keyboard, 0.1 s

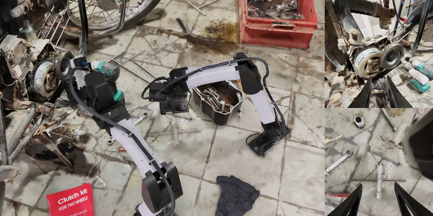R 42 1153 958, -4 94 34, 99 -2 14, 65. L -300 840 822, -71 15 69, 70 23 67, 29. Camera 1261, 0 76 65, 100 0 0

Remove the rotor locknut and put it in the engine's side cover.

R> d1 f3 x1 L> d4 w1 i2 l1 x1
